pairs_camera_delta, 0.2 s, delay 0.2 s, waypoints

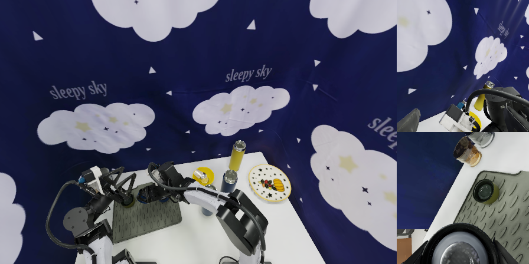R -233 276 725, -86 36 35, 41 9 91, 64. L -265 152 612, 53 -71 46, 74 13 -66, 91. Camera 865, 0 -70 -72

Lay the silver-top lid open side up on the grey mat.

R: position x=-5 y=+34 z=+17 rotation rx=+12.0 ry=+4.7 rz=-6.0 grip=-41 | L: position x=-3 y=-3 z=-2 rotation rx=-0.2 ry=-0.1 rz=-0.9 grip=+1
